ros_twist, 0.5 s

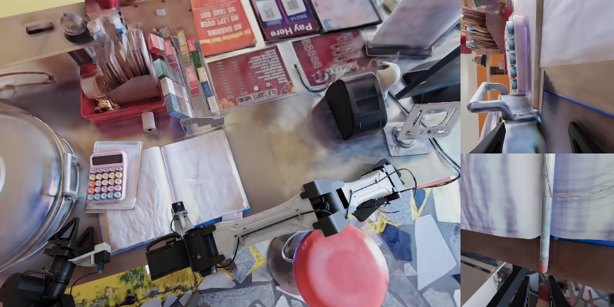R 202 135 180, 17 27 -95, -32 -89 -31, 21. L 424 332 180, 68 -66 -33, -32 13 -94, 67. Camera 154 4 910, 24 -18 -95, -62 -79 -1

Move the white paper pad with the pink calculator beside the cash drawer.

right_twist: {linear: {x: -0.003, y: 0.004, z: -0.008}, angular: {x: 0.00, y: 0.00, z: 0.02}}
right_gripper: {position: 0.001}
left_twist: {linear: {x: 0.055, y: -0.057, z: -0.011}, angular: {x: 0.01, y: -0.02, z: 0.00}}
left_gripper: {position: 0.068}
